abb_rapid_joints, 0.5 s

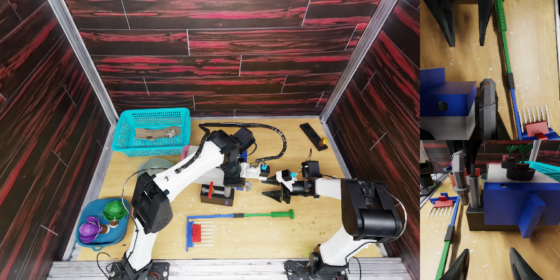R joints -5 96 38 -13 -78 -71, 275 -158 98, 13 97 -20, 99 -14 0, 45. L joints -49 116 114 -75 16 48, 254 -52 170, -6 -33 -94, -99 15 1, 11. Camera -117 52 882, 63 0 -78, -1 -100 -1
T_ROB_R: MoveAbsJ [-4.6,95.7,37.8,-12.8,-78.4,-70.6], vmax, fine, tool0;
T_ROB_R: g_MoveTo 45.1;
T_ROB_L: MoveAbsJ [-48.6,116.1,114.0,-75.2,15.8,48.4], vmax, fine, tool0;
T_ROB_L: g_MoveTo 11.5;

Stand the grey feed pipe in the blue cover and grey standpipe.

T_ROB_R: g_MoveTo 45.6;
T_ROB_L: MoveAbsJ [-48.6,117.5,120.0,-80.8,15.5,48.4], vmax, fine, tool0;
T_ROB_L: g_MoveTo 0.0;
